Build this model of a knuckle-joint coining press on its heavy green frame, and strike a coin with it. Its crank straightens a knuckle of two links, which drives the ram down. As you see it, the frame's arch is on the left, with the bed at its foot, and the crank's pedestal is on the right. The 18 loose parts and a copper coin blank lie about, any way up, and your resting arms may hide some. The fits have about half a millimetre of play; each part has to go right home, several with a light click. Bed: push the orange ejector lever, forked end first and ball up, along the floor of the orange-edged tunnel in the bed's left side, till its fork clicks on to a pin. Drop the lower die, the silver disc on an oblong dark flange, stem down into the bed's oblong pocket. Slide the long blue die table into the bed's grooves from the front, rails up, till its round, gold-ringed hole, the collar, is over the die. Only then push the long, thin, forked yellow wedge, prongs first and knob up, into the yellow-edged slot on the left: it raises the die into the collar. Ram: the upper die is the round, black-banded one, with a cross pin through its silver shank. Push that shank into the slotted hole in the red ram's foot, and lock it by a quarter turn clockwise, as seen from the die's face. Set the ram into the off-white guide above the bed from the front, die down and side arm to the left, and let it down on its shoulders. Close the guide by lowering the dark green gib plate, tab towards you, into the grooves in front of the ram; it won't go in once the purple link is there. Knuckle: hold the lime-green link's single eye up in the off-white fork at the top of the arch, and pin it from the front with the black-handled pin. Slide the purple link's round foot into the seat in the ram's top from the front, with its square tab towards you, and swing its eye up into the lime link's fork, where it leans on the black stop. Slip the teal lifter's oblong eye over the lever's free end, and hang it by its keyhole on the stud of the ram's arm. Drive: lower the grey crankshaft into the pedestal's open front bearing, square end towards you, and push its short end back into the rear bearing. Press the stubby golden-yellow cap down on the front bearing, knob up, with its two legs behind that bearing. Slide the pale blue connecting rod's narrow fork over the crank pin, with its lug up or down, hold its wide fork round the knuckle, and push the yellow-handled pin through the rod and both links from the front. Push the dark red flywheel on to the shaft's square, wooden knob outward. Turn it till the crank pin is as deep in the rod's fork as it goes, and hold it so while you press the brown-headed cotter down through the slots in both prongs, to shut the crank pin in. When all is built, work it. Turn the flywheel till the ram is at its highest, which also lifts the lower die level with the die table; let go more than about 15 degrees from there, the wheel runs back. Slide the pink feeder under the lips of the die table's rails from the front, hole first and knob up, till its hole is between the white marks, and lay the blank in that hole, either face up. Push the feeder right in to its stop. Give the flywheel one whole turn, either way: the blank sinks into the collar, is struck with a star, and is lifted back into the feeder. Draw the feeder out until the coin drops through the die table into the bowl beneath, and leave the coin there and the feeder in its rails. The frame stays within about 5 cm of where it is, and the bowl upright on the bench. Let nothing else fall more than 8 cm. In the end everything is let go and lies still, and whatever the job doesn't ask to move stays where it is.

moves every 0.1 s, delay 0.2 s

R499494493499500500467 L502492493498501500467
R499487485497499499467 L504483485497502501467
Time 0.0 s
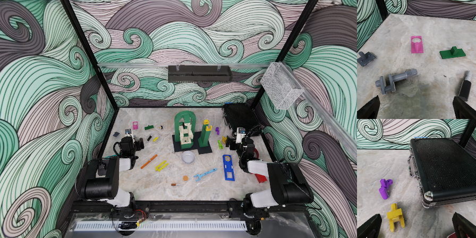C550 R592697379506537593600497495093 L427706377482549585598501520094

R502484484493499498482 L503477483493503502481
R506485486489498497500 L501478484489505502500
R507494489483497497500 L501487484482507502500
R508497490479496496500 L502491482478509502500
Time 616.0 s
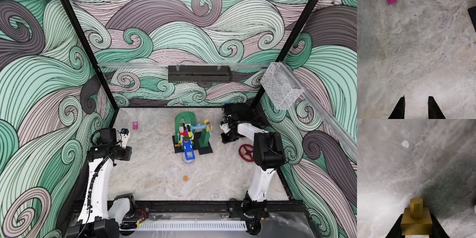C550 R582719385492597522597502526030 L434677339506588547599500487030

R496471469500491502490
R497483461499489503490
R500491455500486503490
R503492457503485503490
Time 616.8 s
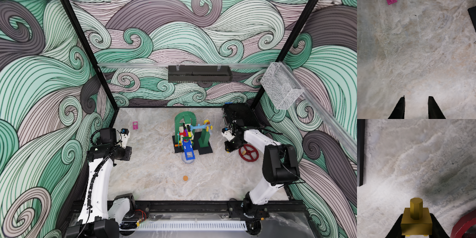C550 R582711363488598517591504541030 L434677339506588547599500487030

R505499489506492500490
R503499496506494501490
R502500502506496501490
R501502504506497501490
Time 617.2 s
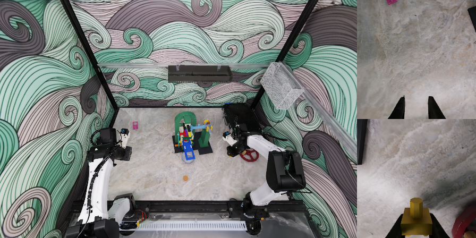C550 R584713358488598518588503548030 L434677339506588547599500487030

R501502504505497502490
R501503503505498502490
R502504503504498502490
R501503502504498501490
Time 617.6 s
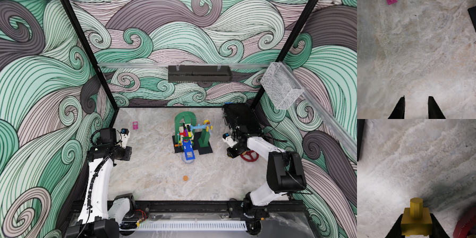C550 R584715358487597519587502549030 L434677339506588547599500487030

R501501503504498501490
R501499503503498502490
R501499503503498502490
R501498503503498502490
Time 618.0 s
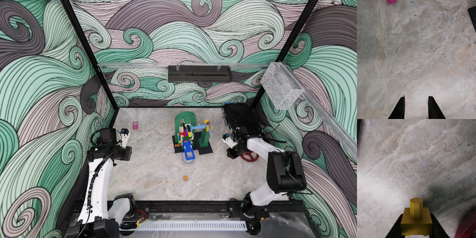C550 R584717358487597520587501549030 L434677339506588547599500487030

R500498503503499502490
R500498502
R499498501
R500497501
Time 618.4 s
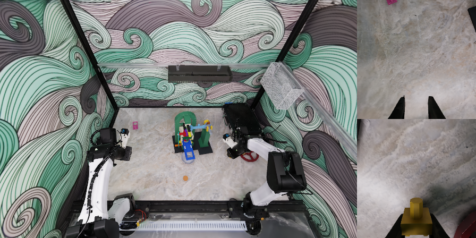C550 R584717358486597521587501550030 L434677339506588547599500487030

R500497501
R500497500
R500498500
hold
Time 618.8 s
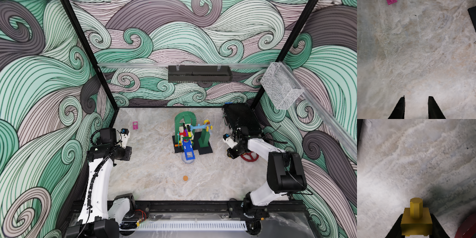C550 R584717358485596522586502550030 L434677339506588547599500487030

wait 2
R499503500499500499490
R498506500
R498507500
R500509500
R500511499
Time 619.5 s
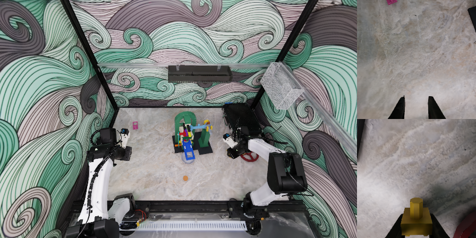C550 R584716359485596523586501550030 L434677339506588547599500487030

R500512499
R500512499
R500510499
R500508500
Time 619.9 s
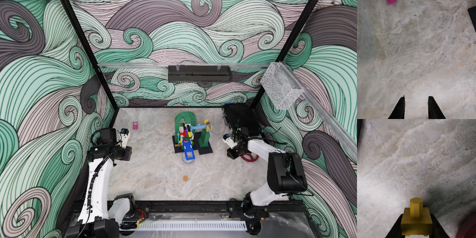C550 R584718359485596524586501550030 L434677339506588547599500487030

R500507499
R500507499
R500508499497500499490
R500506499
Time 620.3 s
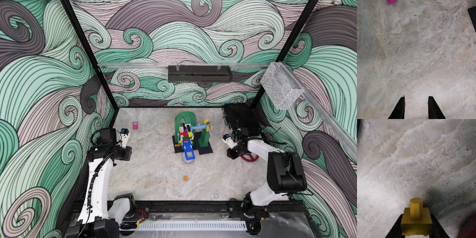C550 R584718359485596524586501550030 L434677339506588547599500487030

R500503499
hold
hold
R500500501500500499521
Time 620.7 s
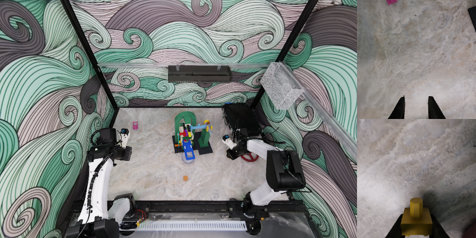C550 R584720358485596522586502550030 L434677339506588547599500487030

R500500501500500499521
R500500501500500499518
hold
hold
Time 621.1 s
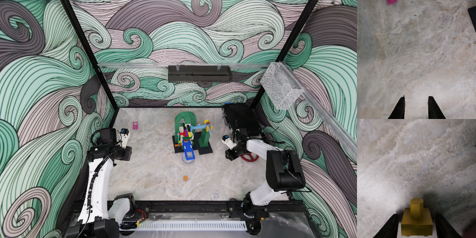C550 R584720358486597522586501551049 L434677339506588547599500487030

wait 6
R501497500
R502495500
R503492498
R503489496
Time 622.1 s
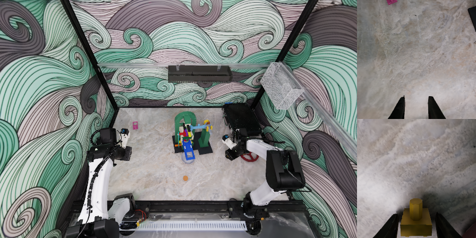C550 R584720359487597522586501550049 L434677339506588547599500487030

R504485494
R504482494
R504478494
R504477493
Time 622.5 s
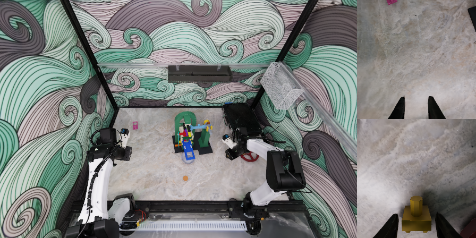C550 R584717358487597521586501550049 L434677339506588547599500487030

R505467491498500500492
R506458491497500500492
R502459497490500497495
R499467500484500494500
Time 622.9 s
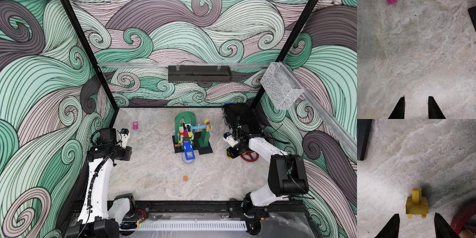C550 R585709359487597522586500550042 L434677339506588547599500487030

R495484501476500491500
R493499497471501489500
R494505492469501487500
R496503491471502485500
